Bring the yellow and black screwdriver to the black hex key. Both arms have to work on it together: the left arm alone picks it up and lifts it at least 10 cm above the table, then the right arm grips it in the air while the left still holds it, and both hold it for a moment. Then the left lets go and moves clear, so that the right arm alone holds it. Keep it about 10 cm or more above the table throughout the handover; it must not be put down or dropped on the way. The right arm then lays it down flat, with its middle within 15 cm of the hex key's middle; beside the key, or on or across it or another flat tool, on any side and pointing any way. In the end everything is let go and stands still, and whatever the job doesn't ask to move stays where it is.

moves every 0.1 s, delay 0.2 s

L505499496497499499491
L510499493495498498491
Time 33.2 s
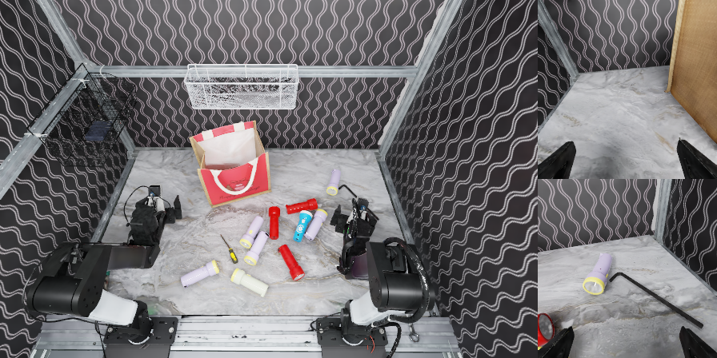C552 R574700373524527593596505474093 L408693381490525596599511507093

L524496483487496495486
L533493476482492493491
L543493466473488491486
L544502457465484490491
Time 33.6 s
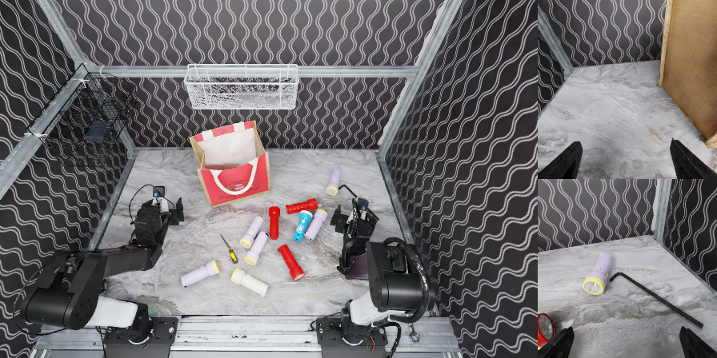C552 R574700373524527593596505474093 L417690378493532594600508505076

L541515447458482491486
L536523439454480493491
L534526435453479495486
L534526434453479496491
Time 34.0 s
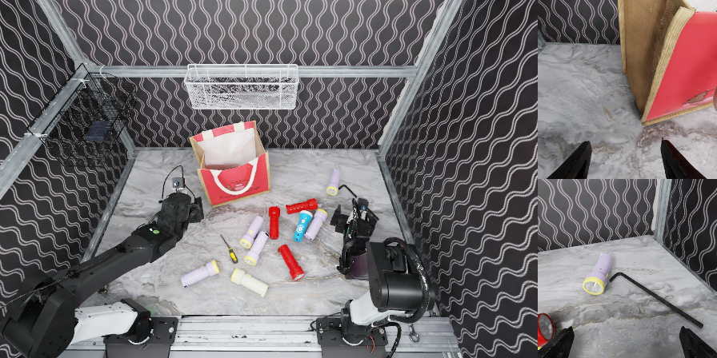C552 R574700373524527593596505474093 L440684369496558581600495508060

L532526433454479497486
L533525433455479496490
L533532436457480495486
L533537438458482494491
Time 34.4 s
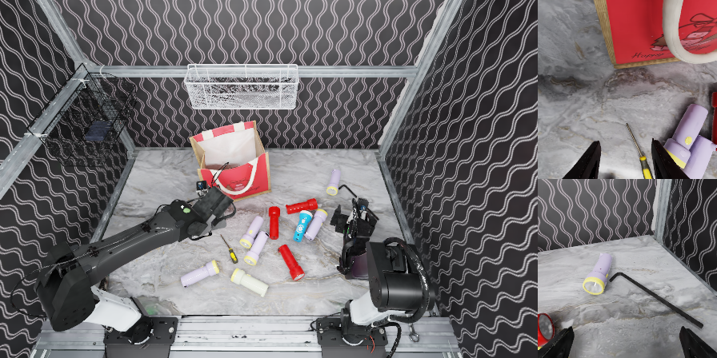C552 R574700373524527593596505474093 L459689354494587550597493523042

L522543449462484495495
L514543461466486495500
L505533474475489496500
L500523483482492497500
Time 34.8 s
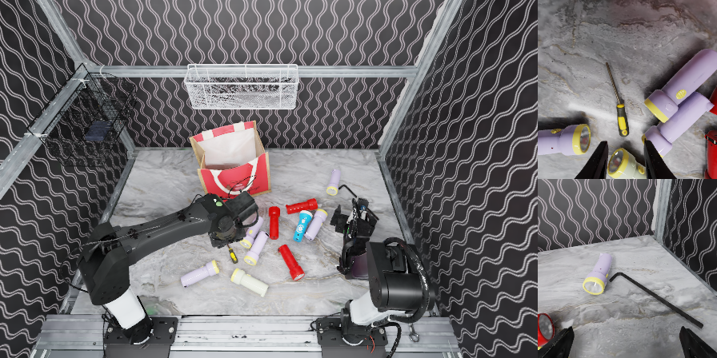C552 R574700373524527593596505474093 L470702341497599515593497537034

L497511489489495499500
L495507491493497501500
L494506492494498502500
L492506493495498503500
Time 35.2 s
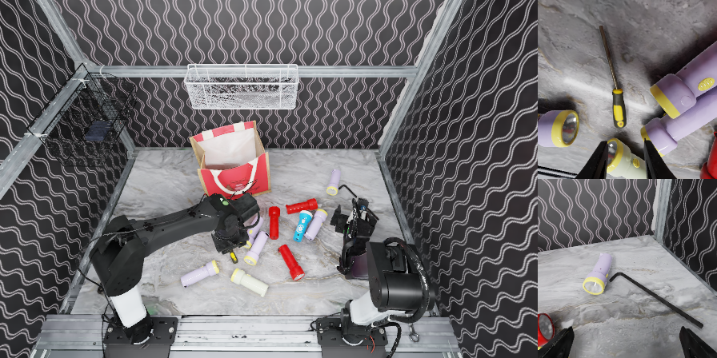C552 R574700373524527593596505474093 L472706338502600503591497542034

L492506494496498504500
L491506494496498504500
L491505494496498504500
L492503495497499504500
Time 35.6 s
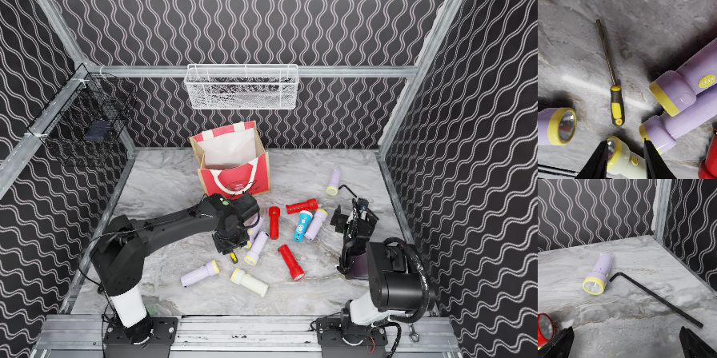C552 R574700373524527593596505474093 L472707338502600502590497543034

L494501496498499503500
L496500497
L498500499
hold
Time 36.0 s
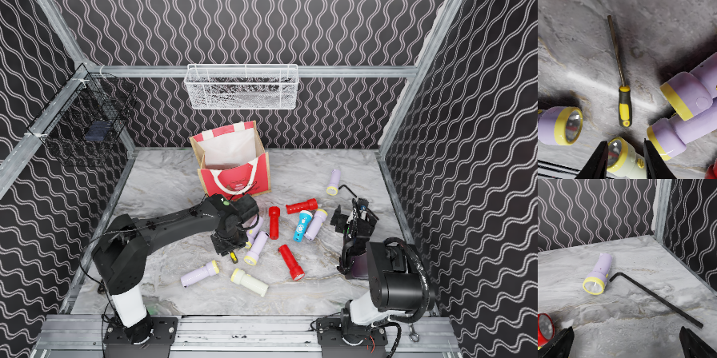C552 R574700373524527593596505474093 L470708337500600499590501544034

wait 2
L500504500501502500500
L500509500
L501518500501505500500
L503525503502507499500
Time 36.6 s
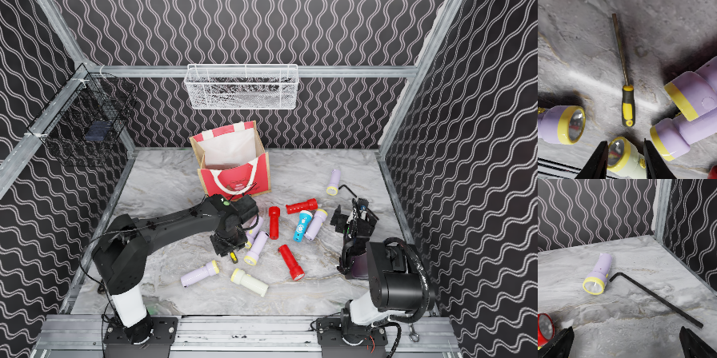C552 R574700373524527593596505474093 L469709336498600498590503544034

L505528505502507498500
L507528506503507497500
L509521507504506496500
L509516508504504496500
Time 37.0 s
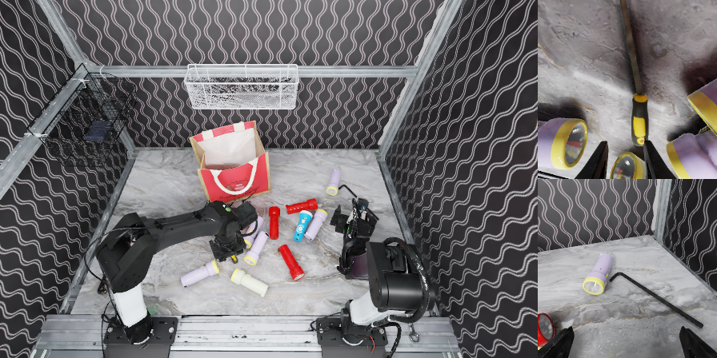C552 R574700373524527593596505474093 L468717334496600496591506541034

L507512507503503498500
L505511505502503499500
L505505505503503498500
L505502505503503498500
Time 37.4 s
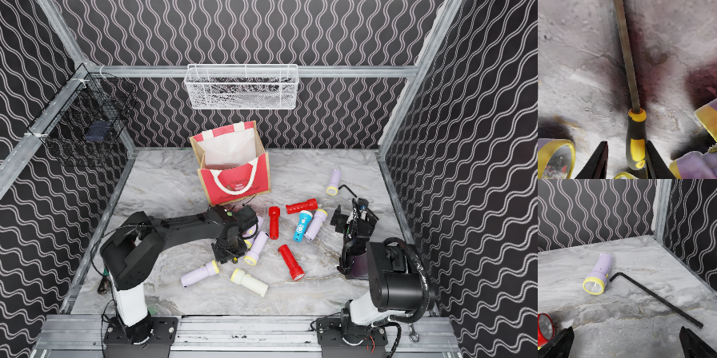C552 R574700373524527593596505474093 L469721335497600496591504540034

L505500505503503498500
L505499505503503498500
L505499505503503498500
L504499505502503498500
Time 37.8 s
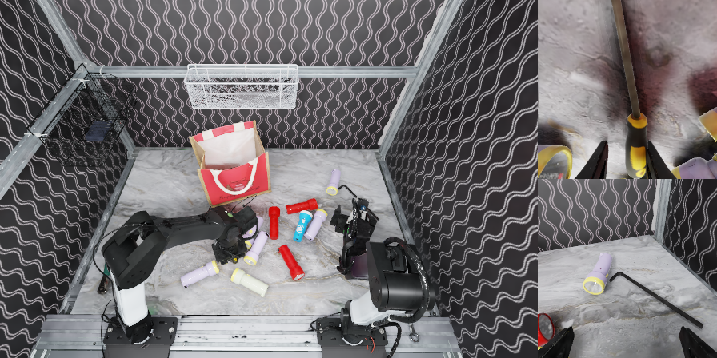C552 R574700373524527593596505474093 L469722335498600497592503540034

L504499504502502499500
L503499502
L502499502
L501499502
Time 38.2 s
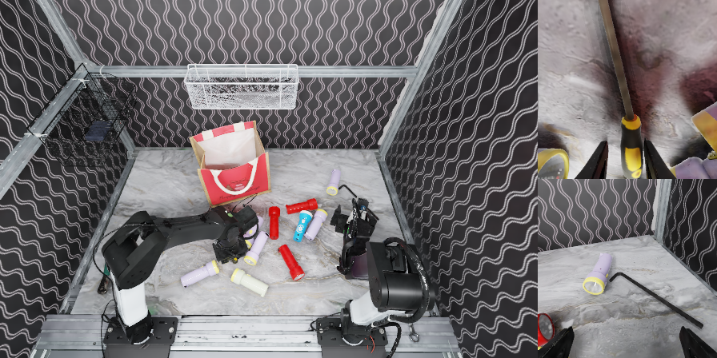C552 R574700373524527593596505474093 L469722336499600498592502538034

hold
hold
L501499500500500499466
L501499500500500499466
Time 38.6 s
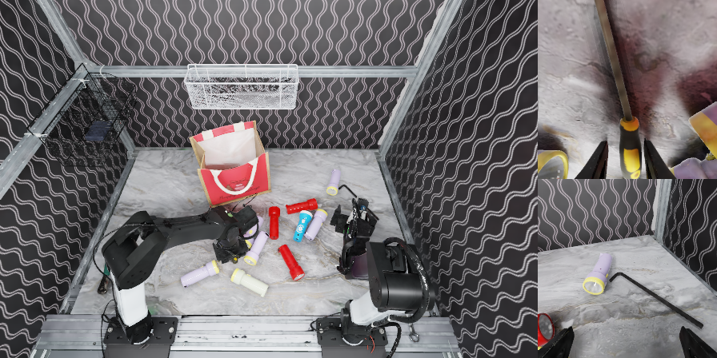C552 R574700373524527593596505474093 L469722336499600499592502538034

L501499500500500500484
L501499500500500500484
L501499500500500500484
hold
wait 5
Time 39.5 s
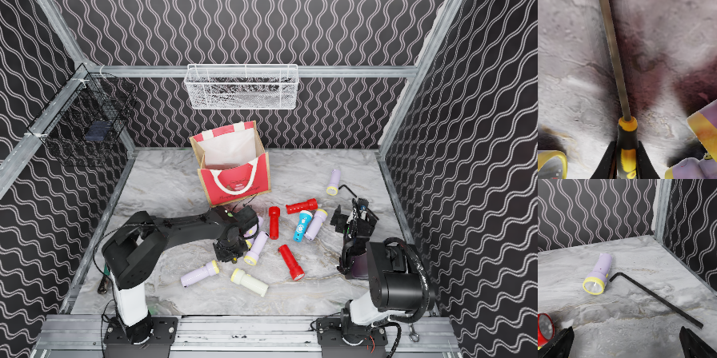C552 R574700373524527593596505474093 L470722337499600499593501538017

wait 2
R495498499499498501493 L499494499
R490495499499496503493 L499488499
R478487496498492507490 L500471500502501497490
R466481495497487511493 L500456501504503495490
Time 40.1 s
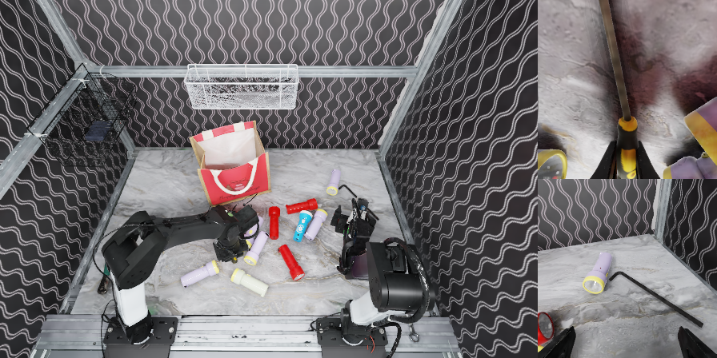C552 R574700373523528593597505474087 L470721337499600499593501538017

R449476493494481515489 L501447501511509487490
R440477492490477519493 L503445502517514480490
R433480490486475521490 L504450502520518477490
R431485486483474522493 L506458504521520475490
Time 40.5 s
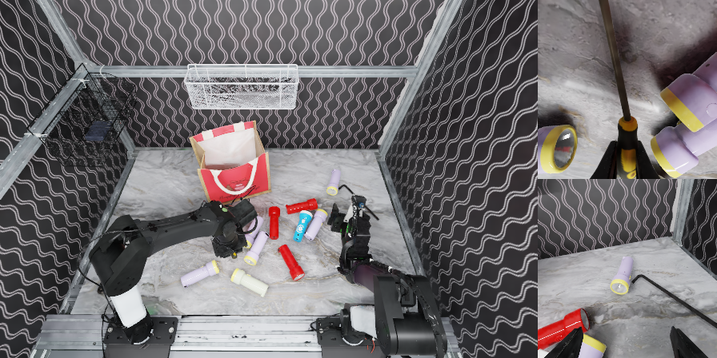C552 R561689371505528596598516491074 L470708337509599508594489532017

R429488484482473522489 L512461510522521474490
R429487482482473522493 L516459512523522472490
R429483482484473522490 L521456515525522471490
R429477482486473522493 L523453516526523470490
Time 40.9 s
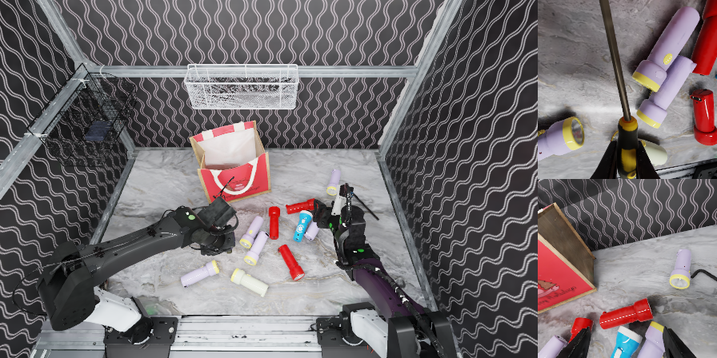C552 R540682368472537589592536514061 L469696337532592522593465512017

R428473483487473523489 L527453518527523469490
R428473484487473523492 L529452520528524469490
R430473484488474522489 L533455523528524469490
R432471484489475521493 L536455525529525468490
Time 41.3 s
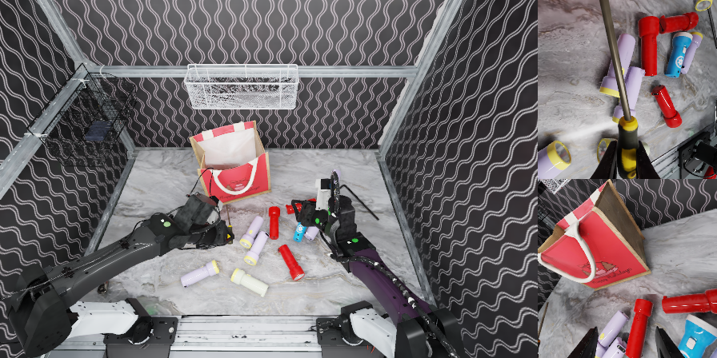C552 R518674364442537572576557532047 L472687342557576531582444488017

R442472487491478519500 L536460524528523470490
R450471490494481518500 L534467521526521473490
R465474494497487514500 L528473515522517479490
R474476496500490511500 L523474512519514482490
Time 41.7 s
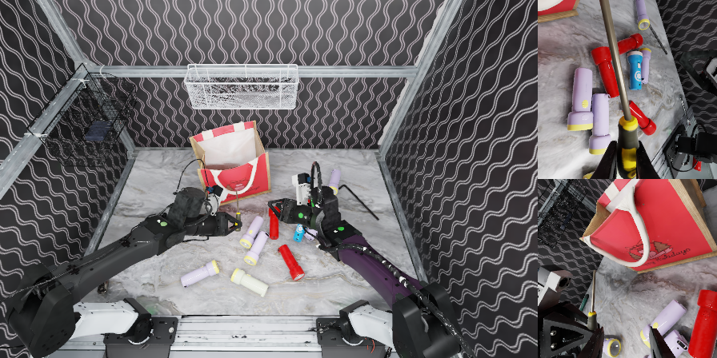C552 R500670360422534552557573538041 L480681349578554531563431464017

R484478498502494508500 L516474507516510486490
R490481501503496506500 L510478504512507490490
R493484501503498504500 L506482501510505492490
R494485502503498503500 L505486500508504494490
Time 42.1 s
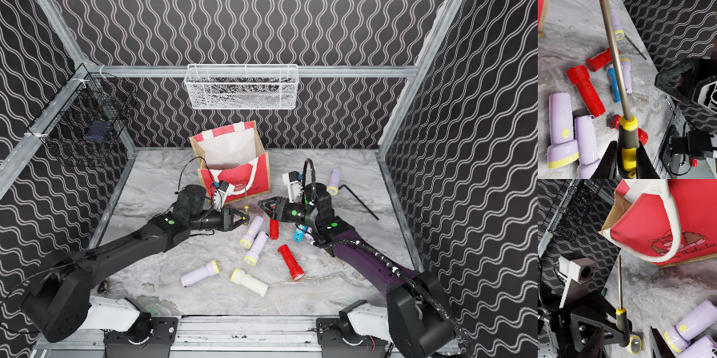C552 R495668358416530546549578539041 L484678352585543529552429453017

R494486502503499503500 L504487500508504494490
R494486502504499503500 L503489500507504495490
R496489502503499502500 L503489500506503495490
R498494502 L502490501505502496490
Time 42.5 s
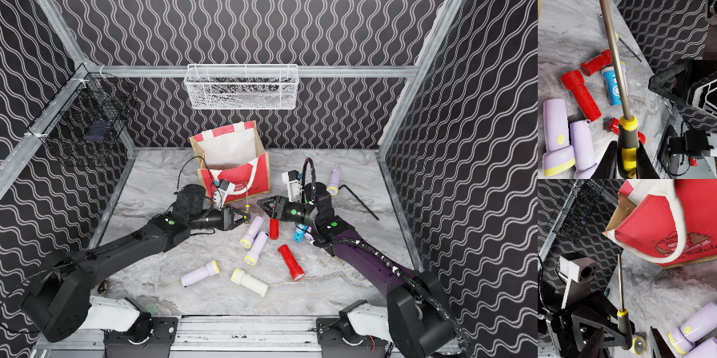C552 R494666358415528545547579540041 L485677352587540529550429450017

R499497501 L502492501504501497490
L501495501
L500497501
hold
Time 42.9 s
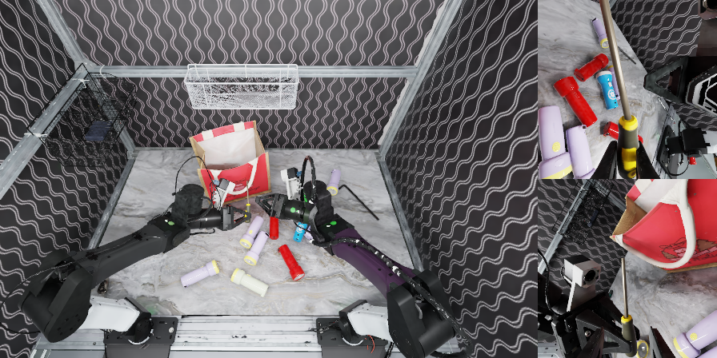C552 R494664359415526545546578542041 L485675352589536529546429446017

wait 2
R497501501501500500500
R494501503
R488502506504500499500
R483502510506500499500
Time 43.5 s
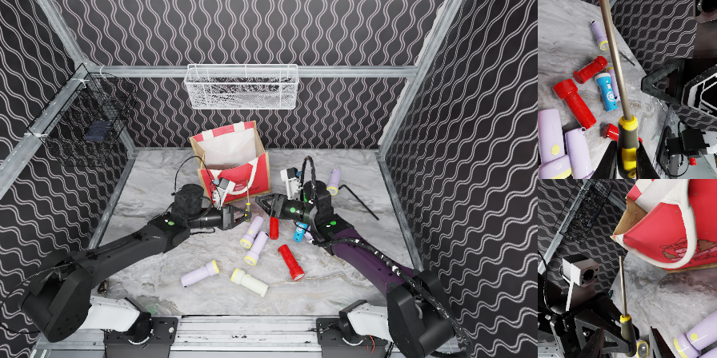C552 R493664359414525545545578543041 L485675352589536529546429446017

R482501513507501499500
R483499515508501499500
R487497514507502500500
R489496512506502500500
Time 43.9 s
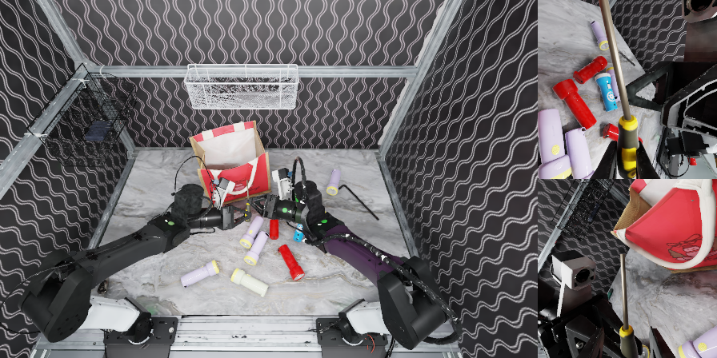C552 R486667360413526543545577545041 L485675352589536529546429446017

R493496509505502500500
R496497507504502500500
R499497506503502499500
R500498505503502499500
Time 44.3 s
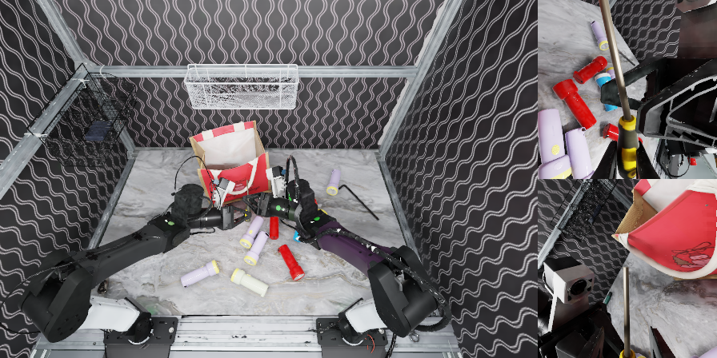C552 R483667362413524544545576547041 L485675352589536529546429446017

R500499504502502499500
R501500503
R501501503
R501501503
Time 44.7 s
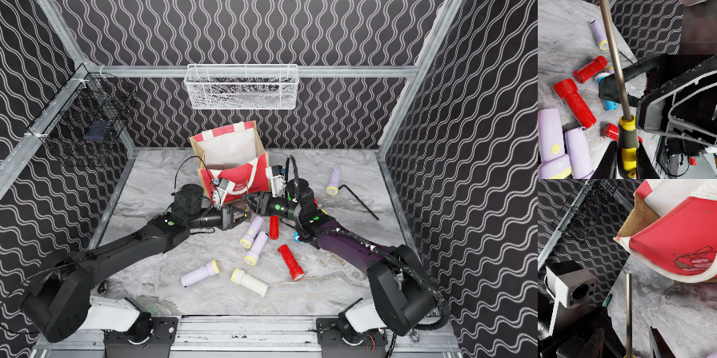C552 R483666363414523545545576548041 L485675352589536529546429446017

R501500502
hold
hold
R500499500500500500460
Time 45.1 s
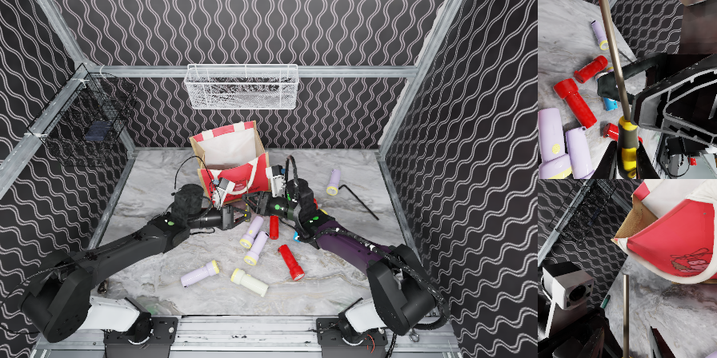C552 R483667364414524546546575548041 L485675352589536529546429446017

R500500500500500500460
R500500500500500500483
hold
hold
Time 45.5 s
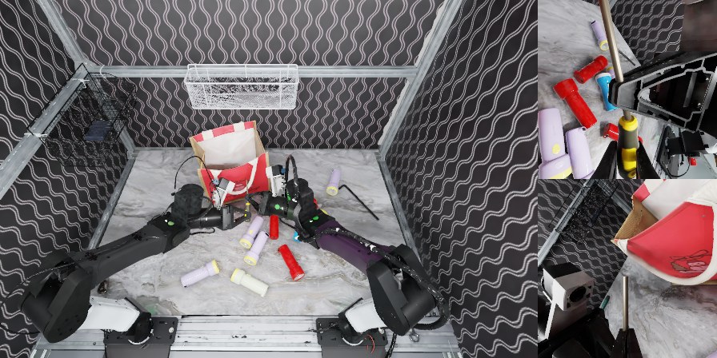C552 R483666364414524546546574548004 L485675352589536529546429446017

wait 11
L500500500500500500532
L500500500500500500532
L500500500500500500525
hold
hold
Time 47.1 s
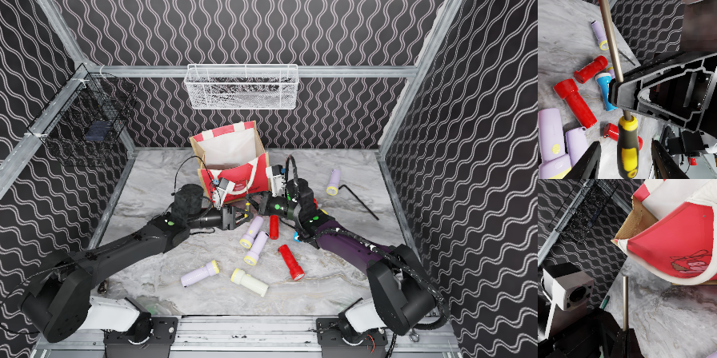C552 R483666364414524546546574548004 L485675352589536529546429446047

hold
L495498498
L490496496
L475491491
L464488485
R507501501500499499498 L459487481499503501500
R514502502499499497498 L462489479498504501500
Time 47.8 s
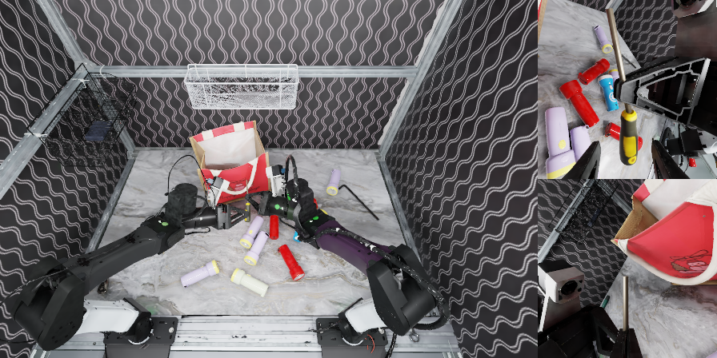C552 R483666364414524546546574548004 L478671352588535533547430447047

R534505505498498491498 L473498480497506502500
R551507507497496486498 L483504482496506502500
R568506506497494480498 L494508485495506502500
R575508502496490476498 L499507489496506501500
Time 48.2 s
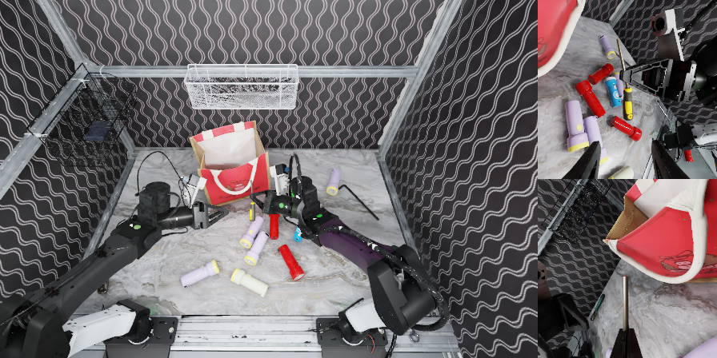C552 R492669368417530547552572546004 L467666349588534534548430447047

R578516496493488473498 L501505492498505501500
R578526491490486472498 L501503494499504500500
R576539488486485471498 L502502496499503500500
R575545485484485471498 L502501496
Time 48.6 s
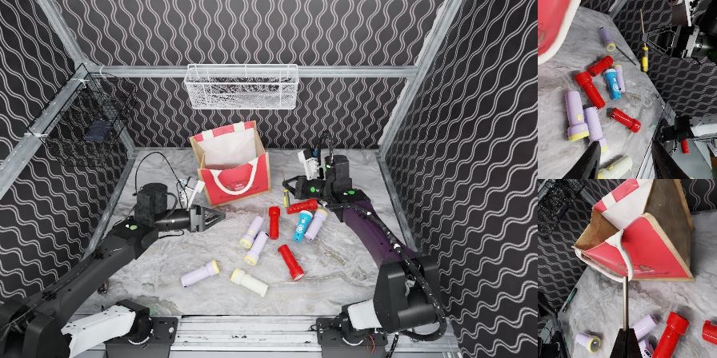C552 R519665377427547549568555549004 L466667347588536531547429447047

R574545483484485472498 L502501497
R574542483486486473498 L501501498
R573544485486487473498
R573546487487488472498
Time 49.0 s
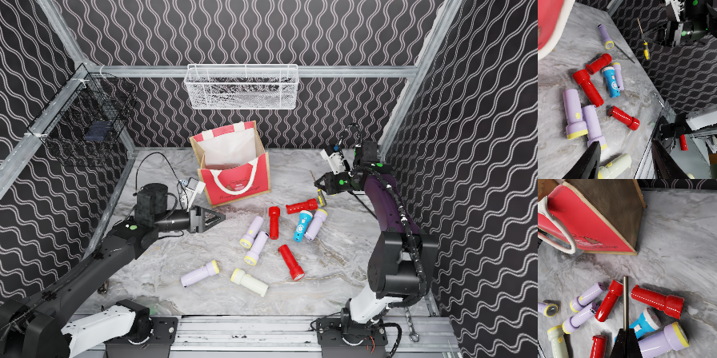C552 R545675381441571539578538550004 L466667346589536529546429447047

R569552490487488472498
R567556492487489472498
R558565494488490473498
R552570495489491473498
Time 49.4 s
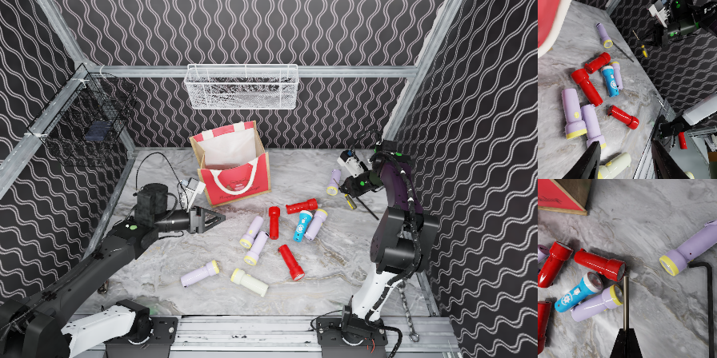C552 R568689384461588529582518555004 L466667346589536529546429447047

R537566495491493479498
R526563494492495485498
R515551493494498492498
R508541493495499496498
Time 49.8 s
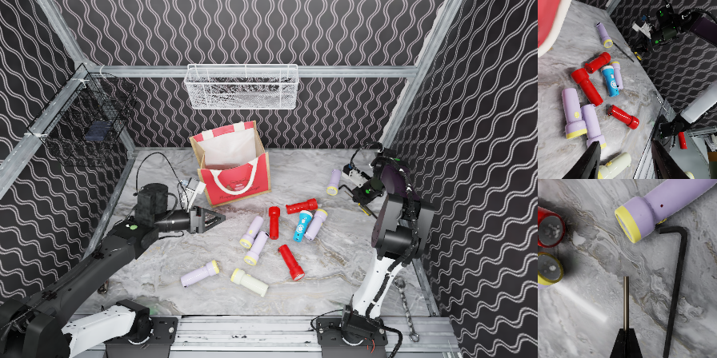C552 R581709385481596521580502560004 L466667346589536529546429447047

R503530492496500499498
R500525491495500500498
R498521488494501501498
R497519485493501502498
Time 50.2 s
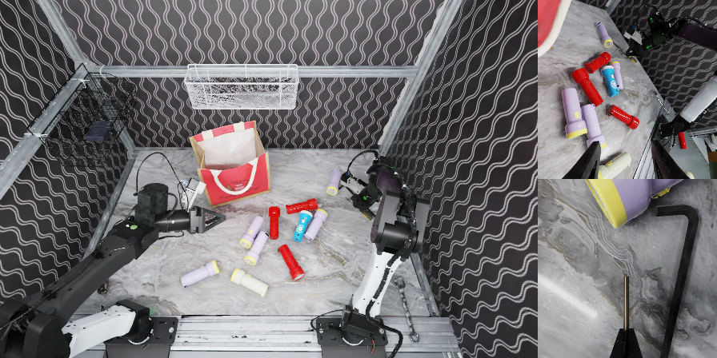C552 R584717387486597522579497562004 L466667346589536529546429447047

R497516483493501503498
R496514483493501503498
R495514482492501503498
R495513482492501503498
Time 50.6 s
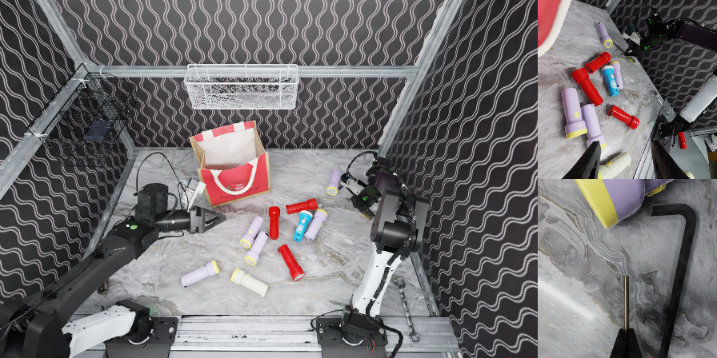C552 R584718388487596523579496561004 L466667346589536529546429447047

R495513481492501503498
R495512483492501503498
R496508487494501503498
R498504493496500502498
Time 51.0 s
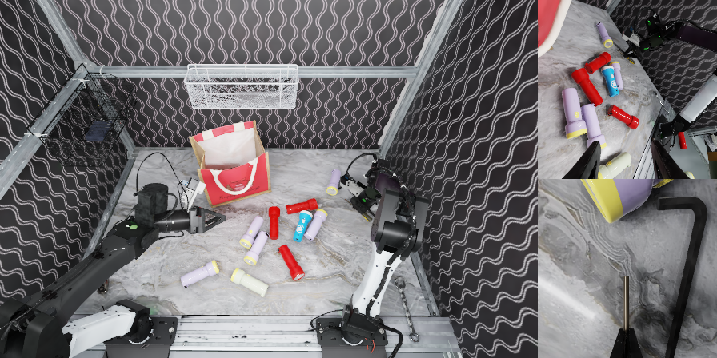C552 R584721386486597520579498562004 L466667346589536529546429447047

R499500496
hold
hold
R500498502
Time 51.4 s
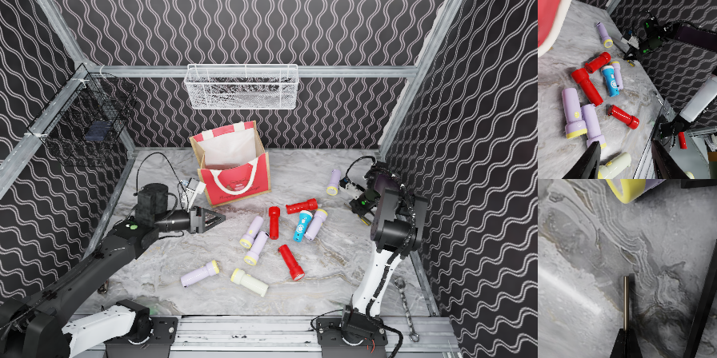C552 R583722383485598516579502561004 L466667346589536529546429447047

R500498503
R500498503
R500498503
R500498503
R500498503
R500498503
R500499502
hold
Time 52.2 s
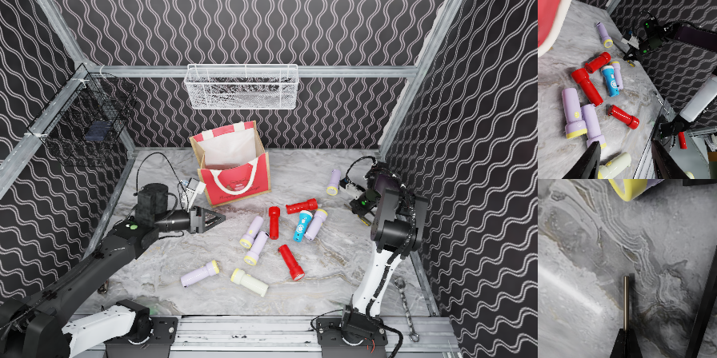C552 R583722383484597516579502561004 L466667346589536529546429447047

hold
hold
R500500501501500500528
R500500501501500500528
R500500500500500500519
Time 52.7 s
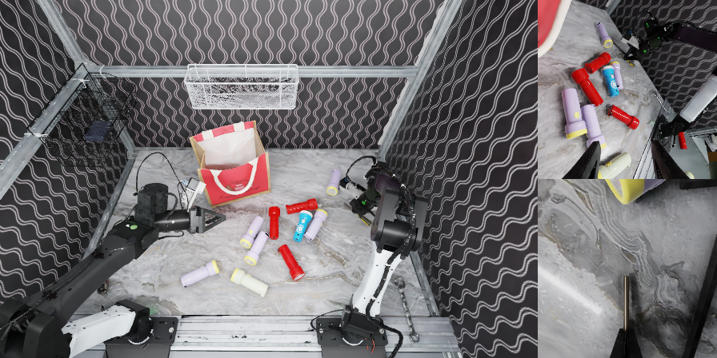C552 R583722384484597516579502561011 L466667346589536529546429447047

hold
hold
hold
R500493499
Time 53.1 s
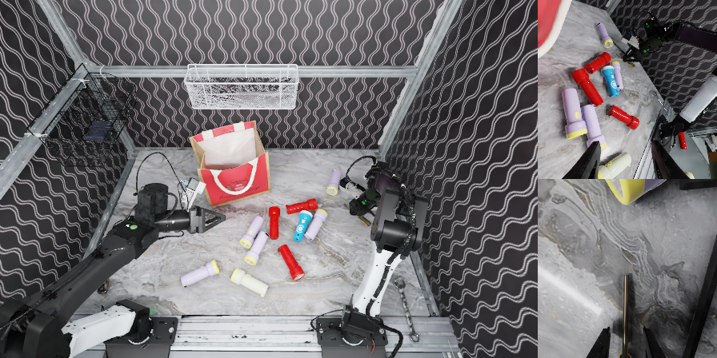C552 R583722384484597516579502561030 L466667346589536529546429447047

R501485498
R501464493
R501445488
R500435478502500499515
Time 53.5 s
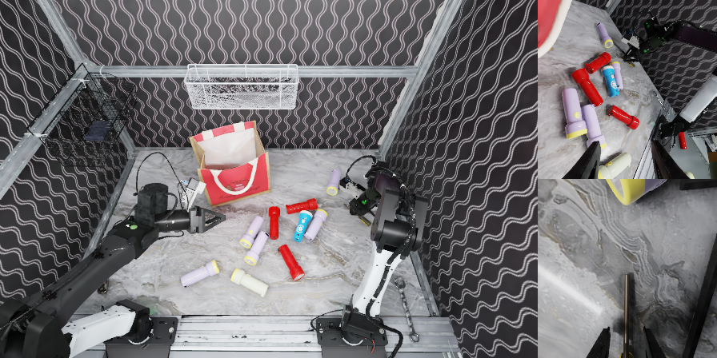C552 R583720383484598515579503561030 L466667346589536529546429447047

R497431470503500499515
R495447469501500499508
R494467470
R495488477497499501500
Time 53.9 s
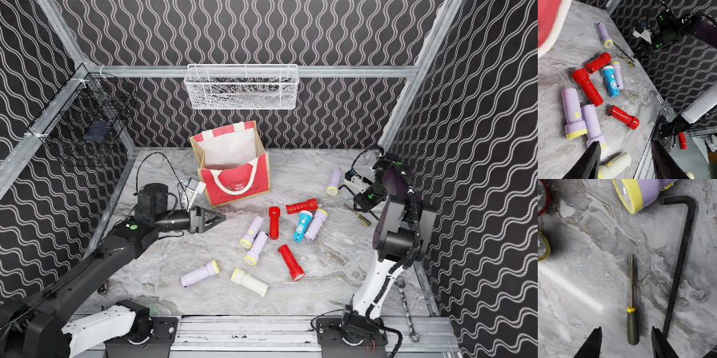C552 R583701378486597520579499561045 L466667346589536529546429447047

R496498483496500501500
R498498489
R498496493
R499495494
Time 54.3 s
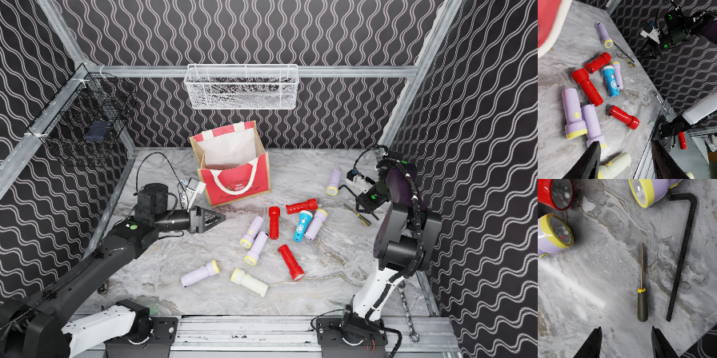C552 R582700374485597517579502561045 L466667346589536529546429447047

R499495494
R499496495
R499496496
R500496497
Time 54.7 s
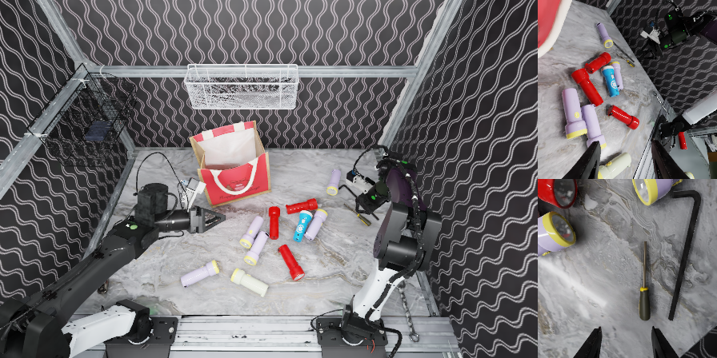C552 R582699373485597516579502561045 L466667346589536529546429447047

R500498499
hold
hold
hold
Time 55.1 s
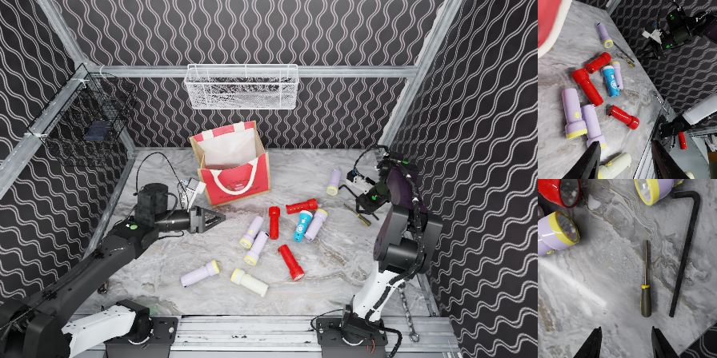C552 R582698373485597517579502561045 L466667346589536529546429447047

hold
hold
hold
hold
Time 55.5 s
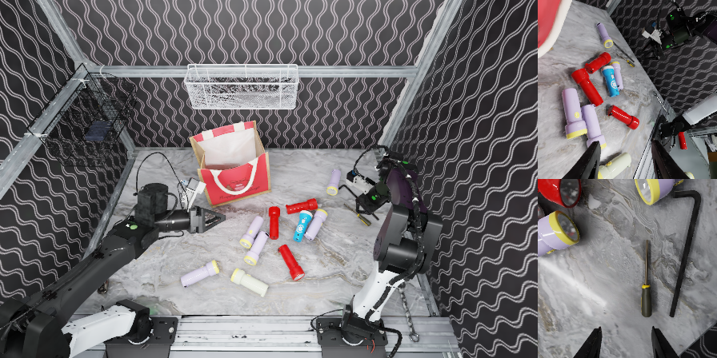C552 R582698373485597517579502561045 L466667346589536529546429447047

hold
hold
hold
hold
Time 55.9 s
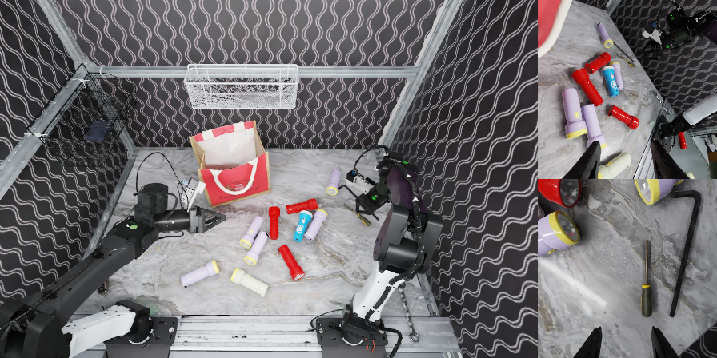C552 R582698373485597517579502561045 L466667346589536529546429447047

hold
hold
hold
hold
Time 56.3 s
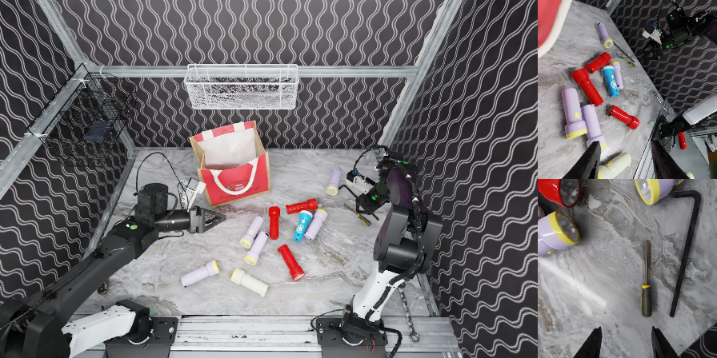C552 R582698373485597517579502561045 L466667346589536529546429447047

done
